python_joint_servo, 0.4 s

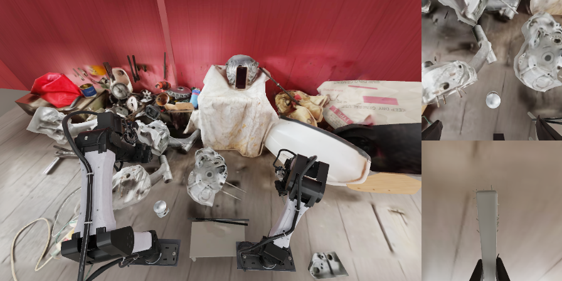R joints -26 119 68 -43 1 -33, 298 -376 61, -6 2 -100, 13 -99 -3, 11. L joints 14 77 98 -85 7 12, 271 276 417, 48 -1 -88, 0 -100 1, 92. Camera -124 -36 943, 68 5 -74, 4 -100 -3
right.servo_j([-0.453, 2.085, 1.183, -0.743, 0.018, -0.576])
right.gripper.move(0.011)
left.servo_j([0.237, 1.338, 1.718, -1.478, 0.130, 0.213])
left.gripper.move(0.092)

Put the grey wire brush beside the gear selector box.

right.servo_j([-0.865, 2.011, 1.086, -0.694, 0.023, -0.576])
right.gripper.move(0.004)
